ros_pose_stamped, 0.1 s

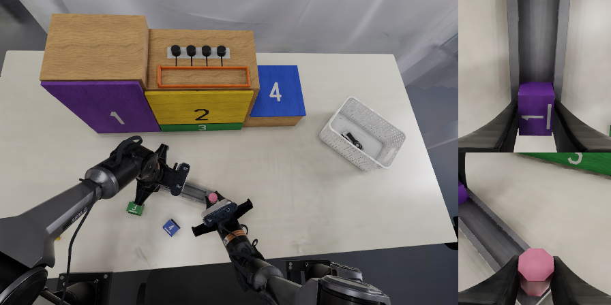R 221 -25 39, 75 32 -57, 40 -92 0, 24. L 284 129 32, 2 1 -100, -93 37 -1, 26. Camera 150 -6 707, 29 -10 -95, -5 -99 9
right_pose: {position: {x: 0.2212, y: -0.0245, z: 0.0395}, orientation: {x: -0.868, y: -0.181, z: -0.454, w: 0.092}}
right_gripper: {position: 0.0238}
left_pose: {position: {x: 0.2839, y: 0.1292, z: 0.0319}, orientation: {x: -0.559, y: 0.829, z: -0.002, w: 0.010}}
left_gripper: {position: 0.0257}

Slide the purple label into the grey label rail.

right_pose: {position: {x: 0.2202, y: -0.0255, z: 0.0375}, orientation: {x: -0.870, y: -0.184, z: -0.449, w: 0.087}}
right_gripper: {position: 0.0000}
left_pose: {position: {x: 0.2802, y: 0.1183, z: 0.0327}, orientation: {x: -0.563, y: 0.827, z: 0.000, w: 0.002}}
left_gripper: {position: 0.0000}
